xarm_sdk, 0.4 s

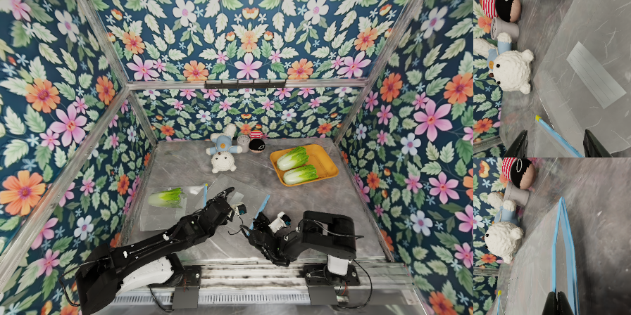R 234 -50 45, 94 9 -32, -26 -44 -86, 3. L 245 119 144, 78 -20 -59, -62 -19 -76, 48. Camera -124 52 890, 64 1 -77, 0 -100 -1
right.set_servo_cartesian([234.1, -49.7, 45.0, -110.6, -22.8, -76.2])
right.set_gripper_position(24)
left.set_servo_cartesian([244.6, 119.4, 144.3, -127.8, -15.7, -92.4])
left.set_gripper_position(414)

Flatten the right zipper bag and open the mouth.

right.set_servo_cartesian([235.8, -52.2, 45.4, -110.7, -23.8, -77.2])
right.set_gripper_position(0)
left.set_servo_cartesian([244.7, 119.4, 144.3, -127.7, -15.8, -92.4])
left.set_gripper_position(417)
